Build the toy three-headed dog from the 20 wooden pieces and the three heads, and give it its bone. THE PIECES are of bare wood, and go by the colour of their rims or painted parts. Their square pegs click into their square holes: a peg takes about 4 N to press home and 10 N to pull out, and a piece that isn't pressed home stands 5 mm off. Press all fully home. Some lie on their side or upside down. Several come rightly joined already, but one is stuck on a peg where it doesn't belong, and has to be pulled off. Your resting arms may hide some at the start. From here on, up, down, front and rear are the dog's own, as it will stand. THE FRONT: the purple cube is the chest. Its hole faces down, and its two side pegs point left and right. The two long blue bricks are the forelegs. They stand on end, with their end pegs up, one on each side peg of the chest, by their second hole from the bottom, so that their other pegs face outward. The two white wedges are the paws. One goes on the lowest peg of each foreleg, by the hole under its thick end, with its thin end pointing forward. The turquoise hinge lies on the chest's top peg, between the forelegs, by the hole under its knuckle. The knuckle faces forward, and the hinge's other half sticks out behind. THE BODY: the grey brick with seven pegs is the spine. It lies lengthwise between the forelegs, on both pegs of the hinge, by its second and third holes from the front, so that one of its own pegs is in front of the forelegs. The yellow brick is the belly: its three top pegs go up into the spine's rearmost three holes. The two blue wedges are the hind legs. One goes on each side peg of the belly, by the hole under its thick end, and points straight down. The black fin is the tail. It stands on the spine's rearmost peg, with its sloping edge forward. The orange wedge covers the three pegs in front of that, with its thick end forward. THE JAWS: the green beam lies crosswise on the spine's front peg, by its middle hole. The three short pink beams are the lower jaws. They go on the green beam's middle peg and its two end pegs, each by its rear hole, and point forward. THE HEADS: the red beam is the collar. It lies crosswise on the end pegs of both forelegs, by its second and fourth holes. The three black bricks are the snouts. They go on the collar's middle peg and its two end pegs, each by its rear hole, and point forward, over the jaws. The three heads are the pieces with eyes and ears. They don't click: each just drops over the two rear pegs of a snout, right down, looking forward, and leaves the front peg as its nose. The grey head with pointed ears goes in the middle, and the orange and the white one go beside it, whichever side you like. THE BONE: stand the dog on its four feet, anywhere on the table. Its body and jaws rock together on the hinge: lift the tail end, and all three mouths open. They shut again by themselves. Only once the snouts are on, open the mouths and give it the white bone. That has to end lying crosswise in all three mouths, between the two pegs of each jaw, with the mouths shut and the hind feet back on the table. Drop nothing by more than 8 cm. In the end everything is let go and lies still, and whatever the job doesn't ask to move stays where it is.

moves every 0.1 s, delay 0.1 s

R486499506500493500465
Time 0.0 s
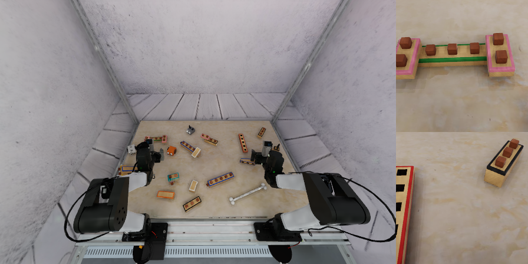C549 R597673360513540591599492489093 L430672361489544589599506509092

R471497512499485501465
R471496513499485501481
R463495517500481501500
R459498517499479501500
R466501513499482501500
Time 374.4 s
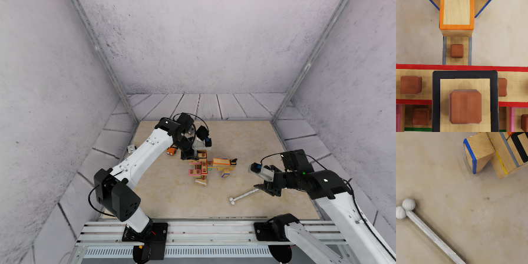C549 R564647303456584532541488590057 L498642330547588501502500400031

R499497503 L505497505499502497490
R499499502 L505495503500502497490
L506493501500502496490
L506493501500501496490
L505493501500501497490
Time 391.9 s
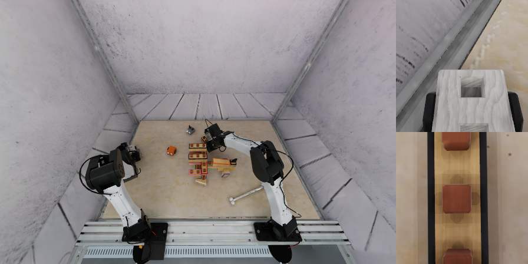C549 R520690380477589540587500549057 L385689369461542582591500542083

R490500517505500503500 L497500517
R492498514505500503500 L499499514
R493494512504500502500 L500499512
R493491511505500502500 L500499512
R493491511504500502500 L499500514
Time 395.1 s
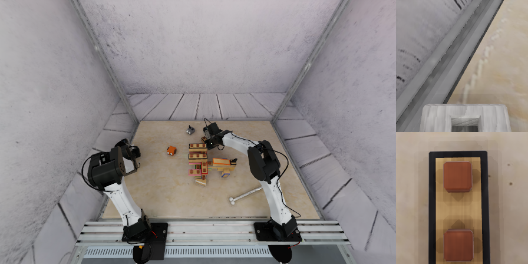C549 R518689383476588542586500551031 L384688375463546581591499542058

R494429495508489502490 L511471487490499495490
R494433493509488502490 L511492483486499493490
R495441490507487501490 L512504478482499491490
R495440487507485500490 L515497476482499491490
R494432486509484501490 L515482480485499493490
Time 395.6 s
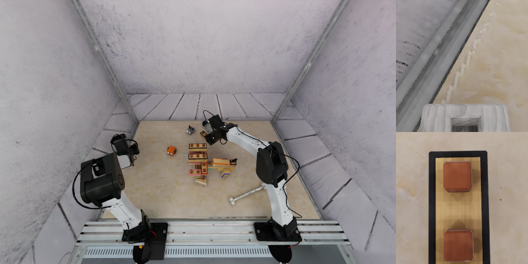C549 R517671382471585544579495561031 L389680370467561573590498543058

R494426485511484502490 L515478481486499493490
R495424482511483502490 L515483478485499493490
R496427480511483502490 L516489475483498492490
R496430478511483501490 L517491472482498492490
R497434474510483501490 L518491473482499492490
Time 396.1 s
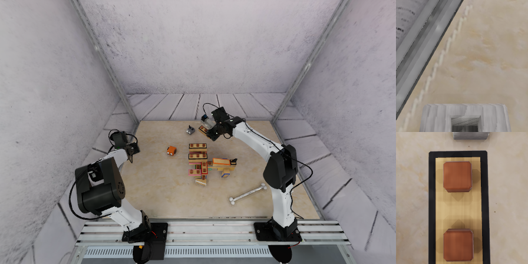C549 R516653378464581546567489573031 L394675364473575560590497544058

R496436471510482501490 L517489472483499492490
R496437468509482502490 L517489472483499492490
R493445460506481503490 L517489471483499492490
R490452454503481504490 L519490471483499491490
R487460448500481505490 L519491471483499491490
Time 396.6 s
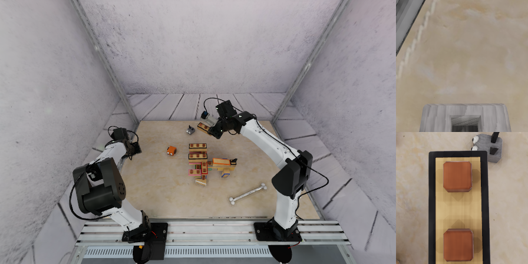C549 R515637370455578545552482583031 L400674358481588543589498545058

R488468445497481505490 L520495470483499491490
R490475442495482504490 L520498469482499490490
R493480442493483504490 L521501469481499490490
R497487441493484499490 L522503468479499489490
R502492441495485494490 L523504467478499488490
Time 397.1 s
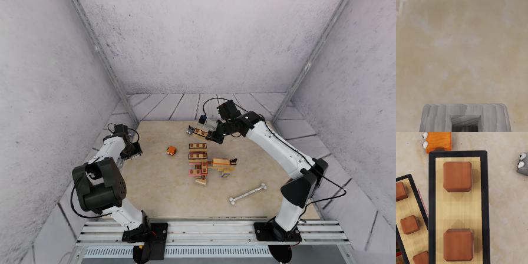C549 R511630353445578531535487593031 L405672351488596527589498546058

R504495446496487492490 L522504468480499489490
R501499447495486493490 L522504467480499489490
R498501449495486495490 L523504467480499489490
R496503450494486496490 L523503468480499489490
R494502448493486497490 L523503467480499488490
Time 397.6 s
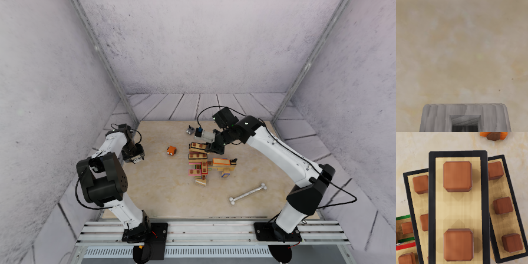C549 R508633335448584517518492598031 L410674345497600507588499548058

R494500447493485498490 L523503466479499488490
R495498449493486499490 L522503466480499489490
R499494462494490500490 L525505464477499488490
R502490476496494501490 L527506462476498487490
R505488486498497502490 L523503467479498489490
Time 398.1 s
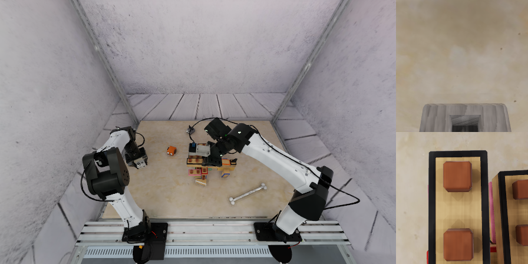C549 R504637321452587503503498600031 L416678338508599487588499548058

R505487488499498502490 L519504470483498490490
R504487489499498502490 L515504475486499492490
R504487489499498502490 L513505477488499493490
R503488490499498503490 L513506477488499494490
R502490493 L513505476488499494490
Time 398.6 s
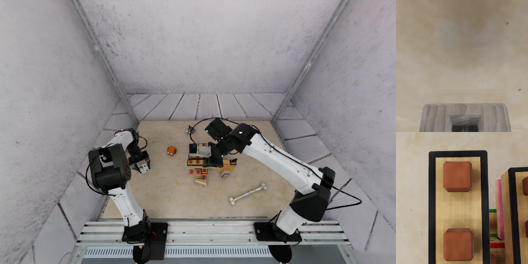C549 R505636319451587501502500600031 L420683334514596476587499549058

R500495496 L513505477489499494490
L512505478489499494490
R499502501 L511505479490499494490
R499502502 L511504480490499495490
R499502502 L510501481491499495490
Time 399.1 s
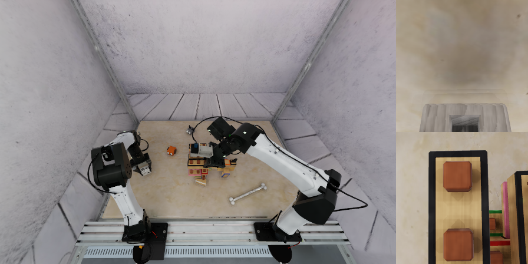C549 R506633317449586500500500600031 L421686332517594471587500549058

R499502502 L509498483492499496490
R499502502 L509497483492499496490
R499502502 L509496483492499496490
R499502502 L509496483492499496490
R499502501 L508496483493499496490
R499502502 L507496483493499496490
R499502502 L506495485493500497490
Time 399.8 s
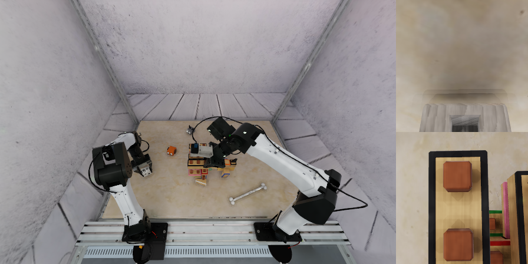C549 R506633317449586500500500600031 L422687330519593469587499550058

R499502501 L504495490495500498490
L502496494
L501498497
hold
hold
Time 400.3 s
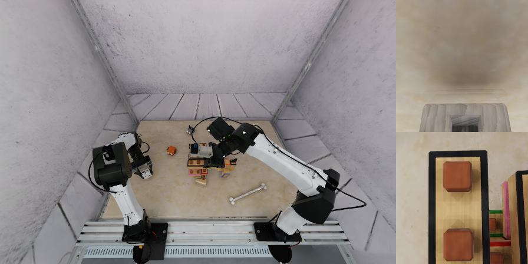C549 R505634317450586500500500600031 L424686327521591464587500550058

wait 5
L499503501
L500506501
L500508501
L499510501
L499512503
L499513503
L499511503
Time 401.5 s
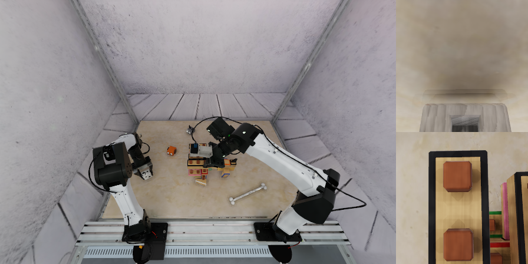C549 R505634317449586500500500600031 L424687326521591463587500550058

L499509503
L499507504
L499506503
L499506503
L499505502
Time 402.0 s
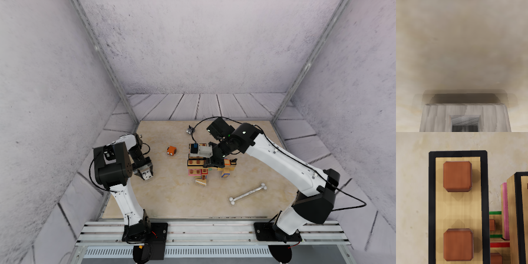C549 R505634317449586500500500600031 L424689326521591464587500550058

L499505502
L499503501
hold
hold
hold
L500501501501500500527
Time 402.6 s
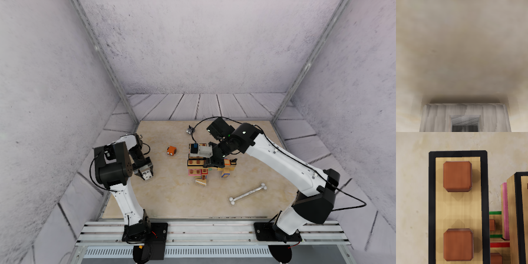C549 R505634317449586500500500600031 L424690327521591464587500550058

L500501500501500500527
L500500500500500500523
hold
L499498501
L500498501
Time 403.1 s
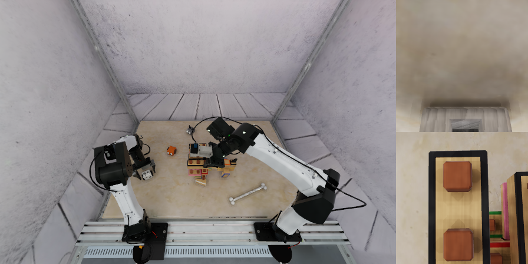C549 R505634317449586500500500600031 L424690327521591464587500550083

R500515500 L496485505
R500530500501499500490 L492472510
R500528500 L492472508
R498510502503499502490 L496467502500505500500
R495491505505499504490 L499463494499510499500
R498492502503499503490 L499467494499510499500
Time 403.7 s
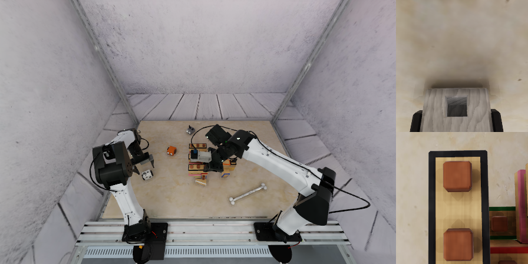C549 R506644317451587499500502600031 L423683331520592467587499548083

R500493500 L498467495503515499500
R500493500 L499469492504520499500
R500494500 L499469492506524499500
R501495500 L500470494508527500500
R500497500 L499473495509528500500
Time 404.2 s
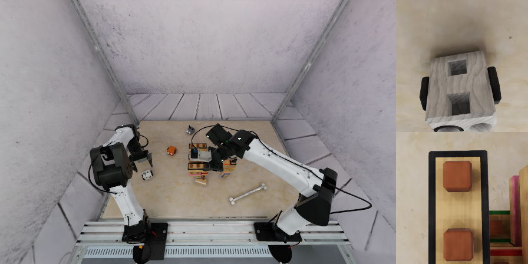C549 R505642317450587500499499600031 L423675330517592466595494531083

L498476495509528500500
L498480494508528499500
L498484492508529499500
L499487492508529499500
L499489495509529499500
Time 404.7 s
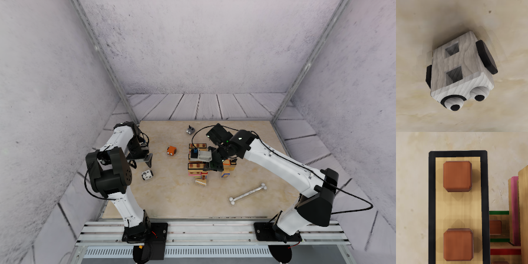C549 R505642317450586500499499600031 L423669329509595471600490499083

L499491499510529499500
L498493501511529500500
L499495501511529500500
L498497502512529500500
L498499503512529499500
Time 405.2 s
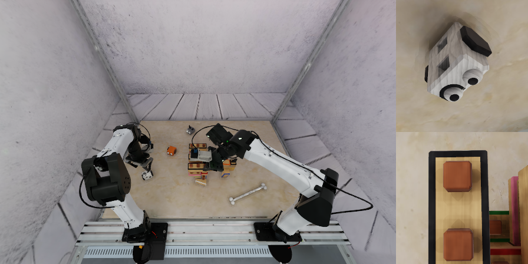C549 R505642317450586500499499600031 L423668326503597476593488466083

L498500504512529499500
L499502505513529499500
L499504505513529499500
L498506506513528499500
L498507507513527499500
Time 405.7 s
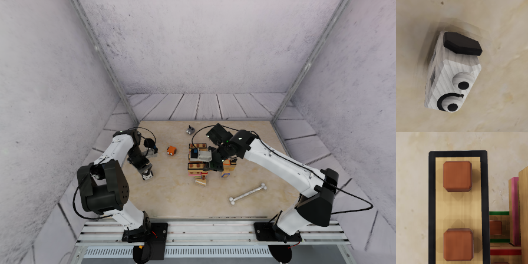C549 R505642317449586500499499600031 L423671325501599485576489436083

L497504508512520500500
L498503509511516500500
L499502510510513500500
L499503508509512500500
L500503507509512499500
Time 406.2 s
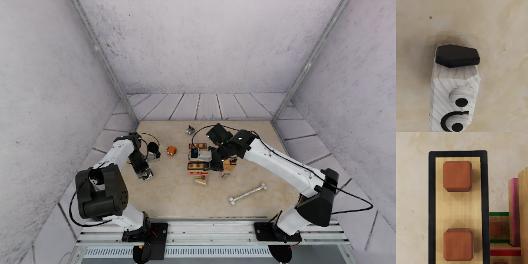C549 R505641317449586500499499600031 L423675325500600491560493420083

L500503507509511499500
L500501507509510499500
L500499508508506499500
L500496508507504499500
L500495507506502499500
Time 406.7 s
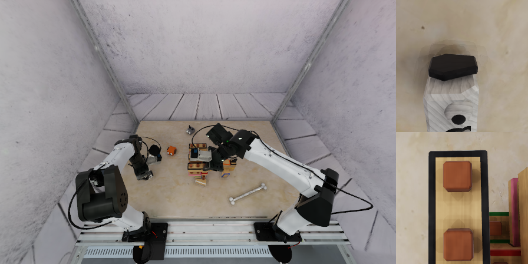C549 R505641317449586500499499600031 L423678325499600494551496414083

L500494506506501499500
L500494505506500499500
L500495504505500499500
L500497502
hold
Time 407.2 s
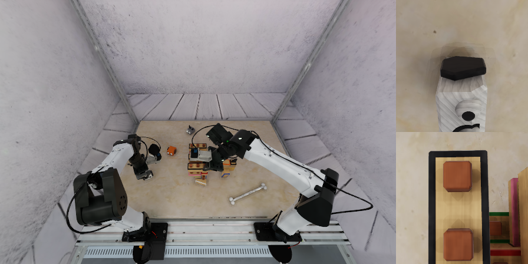C549 R505641317449586500499499600031 L423676326500600500550500413083

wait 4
R500503500500501499490
R500506500
R500507500
R500508500
R500508500
R500508500
R500507500
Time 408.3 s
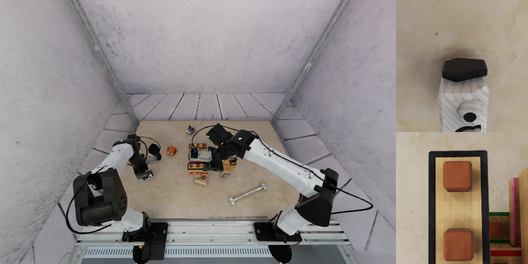C549 R505642317449586500499499600031 L423676326500600500550500413083

R500507500
R500505500
hold
hold
hold
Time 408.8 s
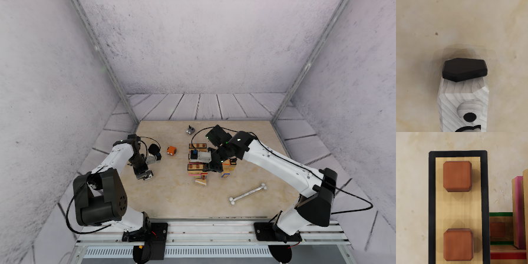C549 R505644317450586500499500600031 L423676326500600500550500413083

hold
hold
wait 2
R502500501
R503500502501501500490
R503500502
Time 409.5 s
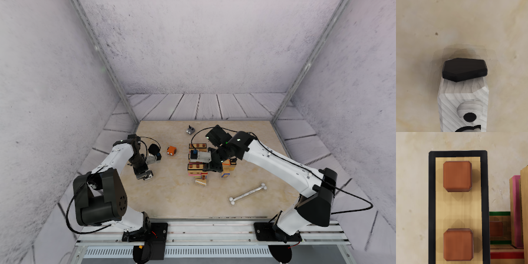C549 R505644317450587501500499600031 L423676326500600500550500413083

R503499502
R502498503
R502498503
R502498503
R502498503
R502499502
